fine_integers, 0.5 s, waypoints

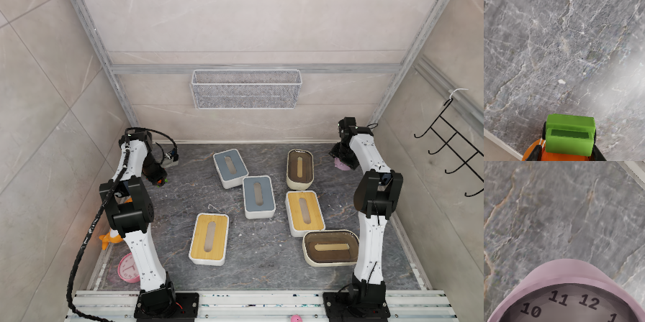R 530 -393 105, 25 -29 -92, -73 -68 1, 79. L 413 398 124, 7 -1 -100, -68 -73 -4, 33. Camera -121 62 881, 65 0 -76, 0 -100 0
53007,-39293,10535,26862,-11626,5306,7861,41318,39768,12355,-29031,11416,-1057,3285

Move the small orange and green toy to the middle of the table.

53045,-39328,10557,26861,-11631,5327,7436,31424,21859,12811,-24947,18848,-1274,2844
